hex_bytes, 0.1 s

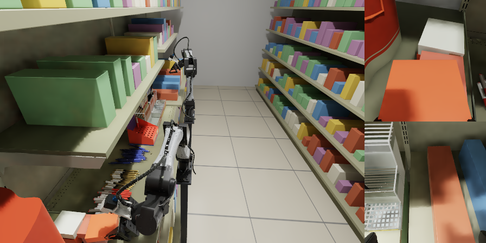R -98 493 1732, -82 56 11, 11 -3 99, 93. L -224 592 362, -89 44 -7, -11 -7 99, 68. Camera 804, 0 51 86, 100 0 0

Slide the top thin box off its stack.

80080080080080080000079B7D277583B8057F9539
